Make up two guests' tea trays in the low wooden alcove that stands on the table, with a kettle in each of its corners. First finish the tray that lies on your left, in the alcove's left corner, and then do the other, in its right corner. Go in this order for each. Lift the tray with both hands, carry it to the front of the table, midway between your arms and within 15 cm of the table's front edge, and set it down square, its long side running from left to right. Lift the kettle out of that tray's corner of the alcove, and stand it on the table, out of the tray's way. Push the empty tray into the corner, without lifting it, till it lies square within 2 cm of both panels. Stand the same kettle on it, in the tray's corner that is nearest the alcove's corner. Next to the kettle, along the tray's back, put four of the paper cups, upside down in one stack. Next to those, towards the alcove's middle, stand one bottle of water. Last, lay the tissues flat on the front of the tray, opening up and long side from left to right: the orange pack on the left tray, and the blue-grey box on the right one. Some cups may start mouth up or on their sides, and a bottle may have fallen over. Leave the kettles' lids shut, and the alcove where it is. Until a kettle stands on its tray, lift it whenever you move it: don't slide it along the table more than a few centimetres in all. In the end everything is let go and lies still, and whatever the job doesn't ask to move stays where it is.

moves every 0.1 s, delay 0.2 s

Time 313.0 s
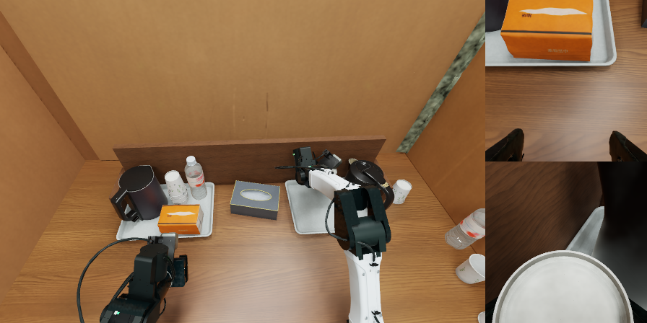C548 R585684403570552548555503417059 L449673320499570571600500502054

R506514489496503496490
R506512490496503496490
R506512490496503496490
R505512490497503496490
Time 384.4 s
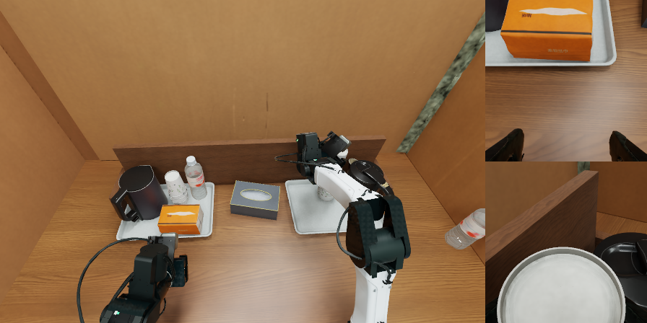C548 R585654400578531555554510417059 L449673320499570571600500502054

R508511492497504496490
R508509493498504496490
R508506493498504496490
R507504494498504496490
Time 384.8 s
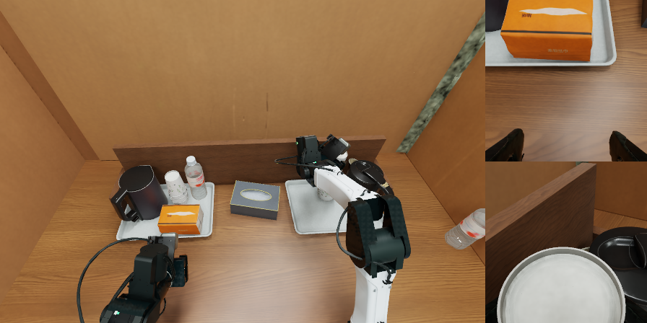C548 R585656399578532554554509417059 L449673320499570571600500502054

R507503494498504496490
R507502494498504496490
R507502494498504496490
R506502495498503496490
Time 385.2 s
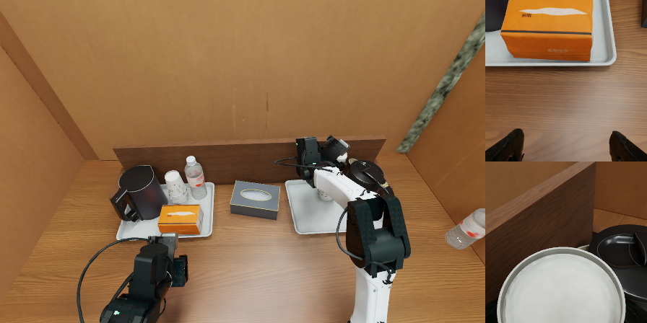C548 R586657399578531554554509416059 L449673320499570571600500502054

R505502497498502497490
R504502498
R503501499
hold
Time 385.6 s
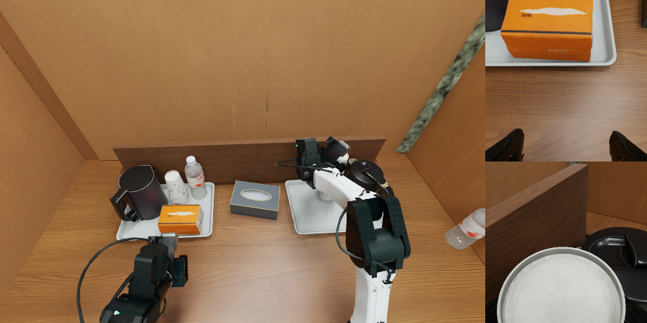C548 R587657398580530552552506415059 L449673320499570571600500502054

hold
hold
hold
R499510501498500500490
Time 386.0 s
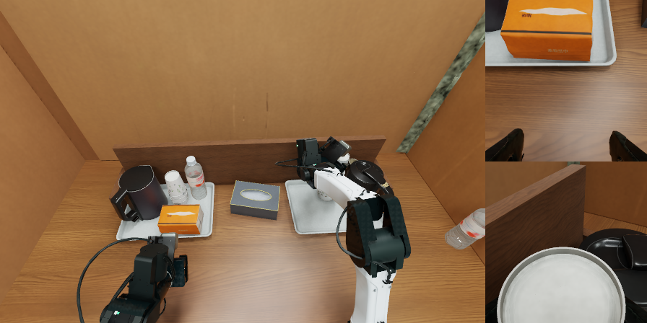C548 R587657397581529551552505415059 L449673320499570571600500502054

R499519502496500500490
R499526503494500499490
R499527503494500499490
R499525502495500499490
R499523502496500500490
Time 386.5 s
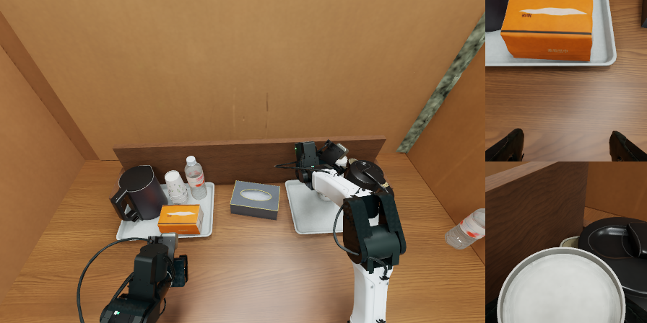C548 R587665398581532549552499414059 L449673320499570571600500502054

R499515502
R499513502498500500490
R499511502
R499511502499500500490
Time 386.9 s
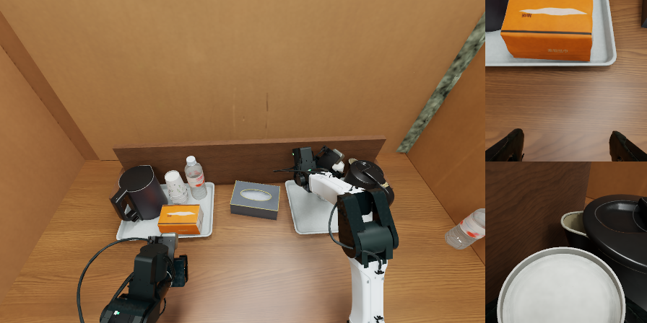C548 R587672398582533547552495415059 L449673320499570571600500502054

R499511501
R499511500498500500490
R499513500497499500490
R499508500
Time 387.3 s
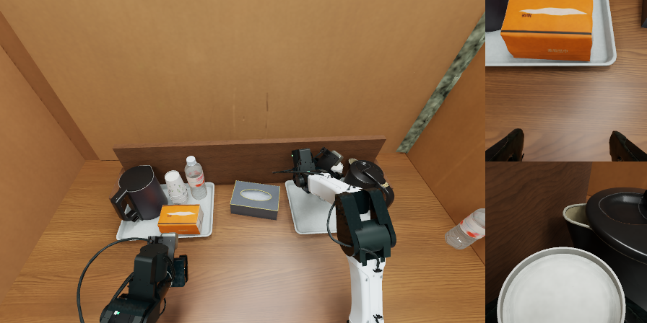C548 R587673399582533547551495414059 L449673320499570571600500502054

R499505499498499501490
R499505499498499501530
R499505499498499501530
R499504500498499501518
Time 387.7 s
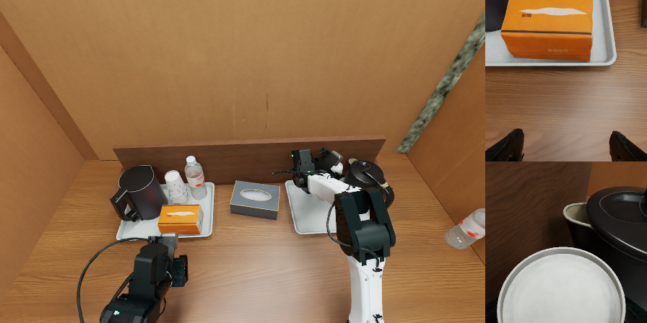C548 R587674399582533547551495414070 L449673320499570571600500502054

R499504500
R499503500
R499503501
R499502501
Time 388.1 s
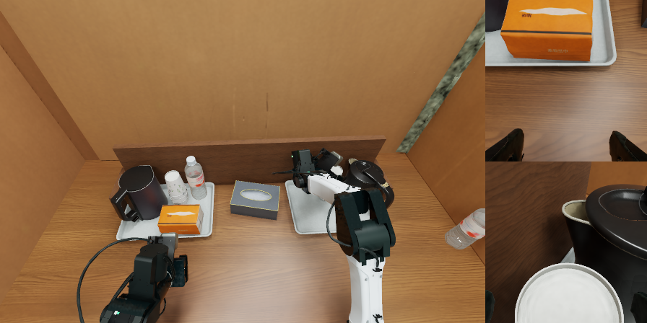C548 R587674399582533547551494414087 L449673320499570571600500502054

hold
hold
hold
hold
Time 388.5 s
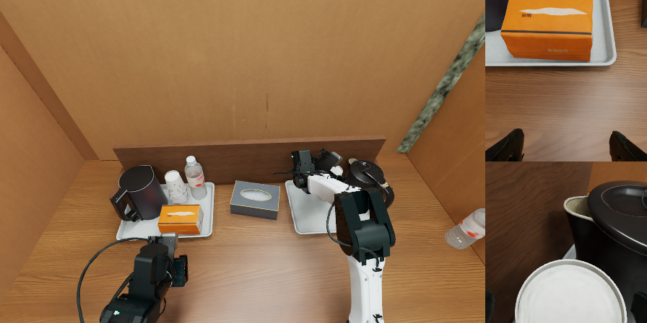C548 R587675399581534547552493415087 L449673320499570571600500502054

hold
R488489493502500500500
R475478486503500500500
R468469484506500501500
R461457486512500502500
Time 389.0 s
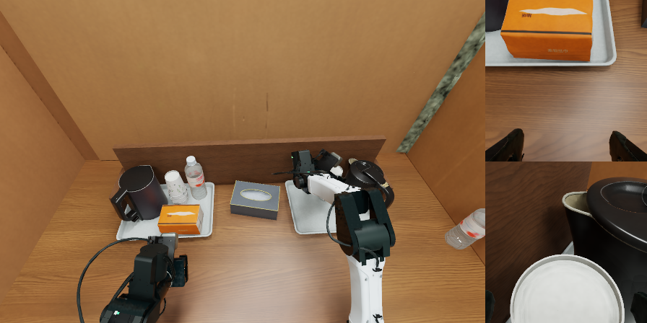C548 R587676397581536546552489415087 L449673320499570571600500502054

R469455482513501502500
R479458478513502501500
R492460474513502502500
R501464469511501502500
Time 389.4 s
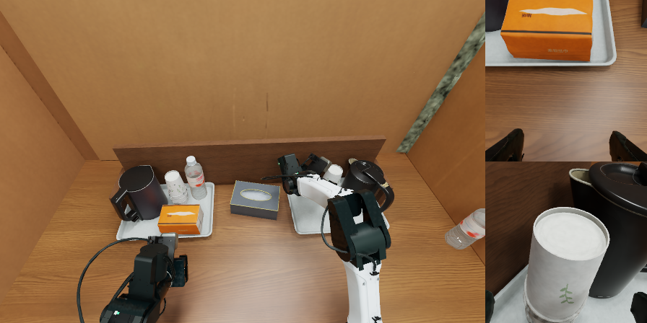C548 R575674391580538547554487417087 L449673320499570571600500502054

R513467467509502501500
R520467468509503501500
R517472476508502501500
R521475475507502501500
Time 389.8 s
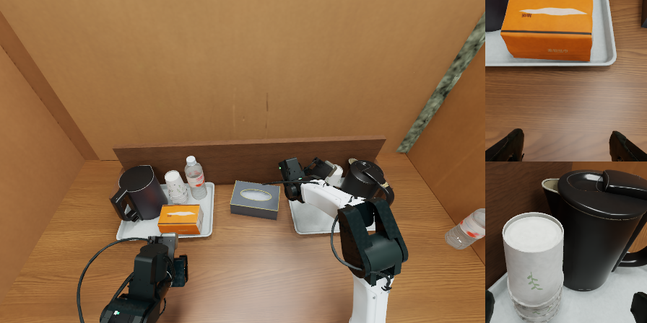C548 R577670381580537547554490417087 L449673320499570571600500502054

R523478471506501500500
R527480468505501500500
R528480468504501500500
R530484470504501499500
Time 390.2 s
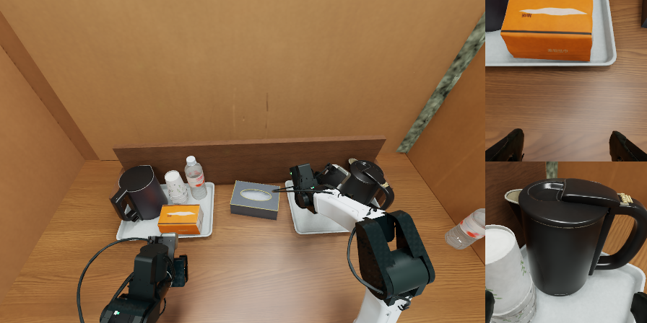C548 R584667372581536547552494415087 L449673320499570571600500502054

R530487472503501499500
R531491472502501498500
R531492474502502498500
R531493474501502498500
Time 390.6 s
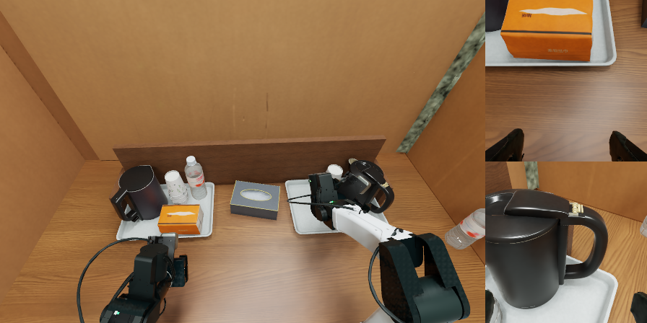C548 R596665361583534545548497413087 L449673320499570571600500502054

R531494475501502498500
R532495477502502498500
R532496478502503498500
R532497480501503497500
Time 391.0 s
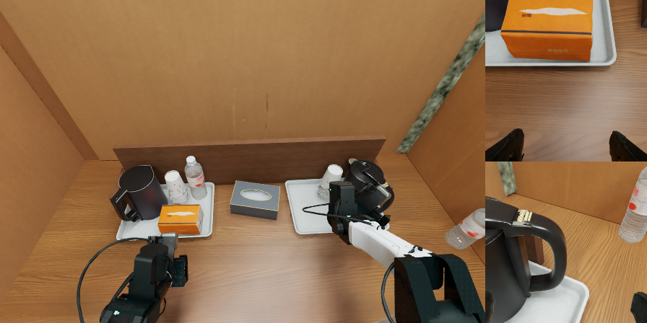C548 R607666354585532541544497410087 L449673320499570571600500502054

R532497481501503497500
R532503484499503497500
R531510486497503497500
R522510492496502498500
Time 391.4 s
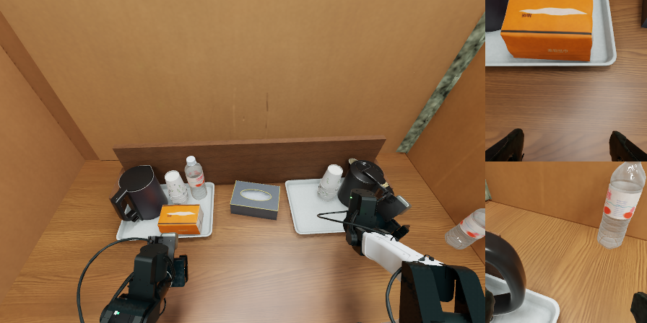C548 R619668346589530535537497407087 L449673320499570571600500502054

R523513493495503498500
R529508493499504498500
R536501497502506496500
R538496503503506496500
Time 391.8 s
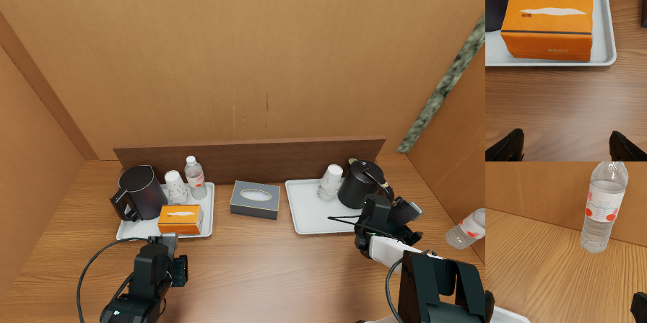C548 R631672342592528528530495405087 L449673320499570571600500502054

R526493507502503496500
R529490510504504495500
R534490510505507494500
R541496508504509494500
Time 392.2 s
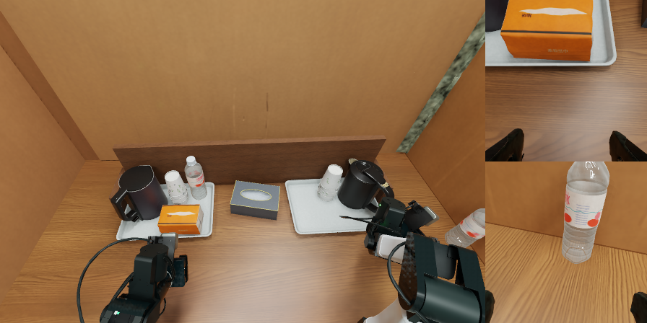C548 R641674341595525520522495403087 L449673320499570571600500502054

R541497507503510494500
R542495506503511493500
R541493505503512493500
R529491503503509494500
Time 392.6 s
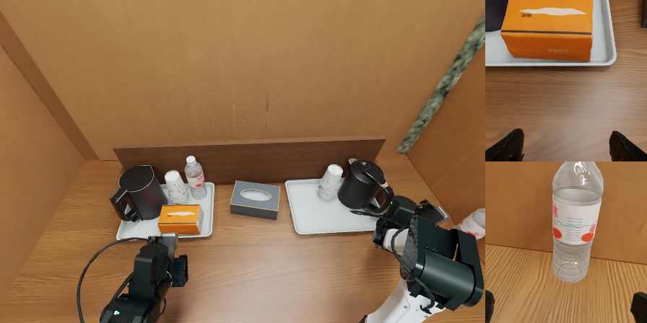C548 R653678342597521512513496401087 L449673320499570571600500502054

R525490502503506495500
R524489504503504496500
R526489505503503496500
R521489506503502496500
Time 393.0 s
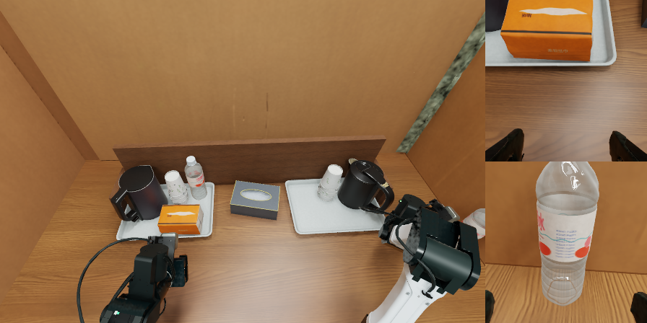C548 R664680342598518503503496400087 L449673320499570571600500502054

R517489507503500497500
R514489508503499497500
R513488508503498498500
R513489507503498498500
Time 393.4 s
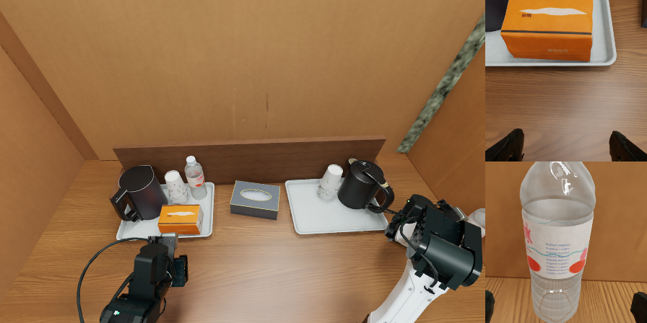C548 R670680341599517500500496400087 L449673320499570571600500502054

R512489508503498498500
R512491508503498498500
R511492508502498498500
R509491508502498498500
